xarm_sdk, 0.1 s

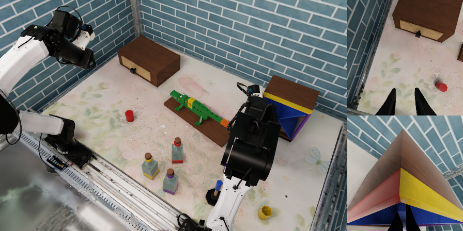R 514 -272 133, 94 -21 -26, 3 -70 71, 5. L 250 372 226, 55 15 -82, 25 -97 -1, 29. Camera -164 -296 817, 51 35 -78, 57 -82 0
right.set_servo_cartesian([514.1, -272.4, 133.1, 109.7, -41.0, 64.1])
right.set_gripper_position(44)
left.set_servo_cartesian([250.0, 372.1, 226.1, -179.5, -34.6, 14.1])
left.set_gripper_position(267)

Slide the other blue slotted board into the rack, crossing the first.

right.set_servo_cartesian([522.2, -272.7, 134.1, 109.3, -41.7, 64.4])
right.set_gripper_position(0)
left.set_servo_cartesian([249.7, 371.9, 225.8, -179.5, -34.5, 14.1])
left.set_gripper_position(273)
